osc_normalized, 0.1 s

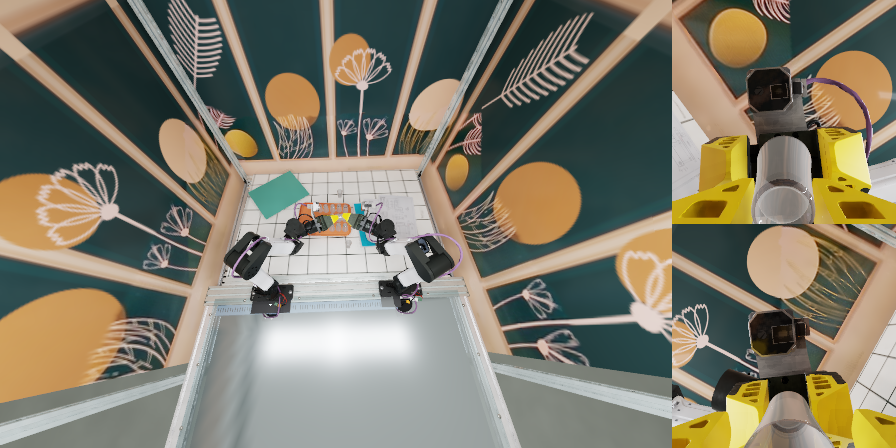R 269 -51 243, 38 90 22, 50 -1 -87, 52. L 264 -11 241, 27 -94 20, -57 1 82, 25. Camera -167 -11 946, 49 0 -87, -3 -100 -2

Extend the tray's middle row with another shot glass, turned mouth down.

[-0.005, -0.027, -0.015, -0.074, -0.008, 0.009, -0.12, 0.017, 0.035, -0.016, 0.076, -0.034, -0.023, 0.77]
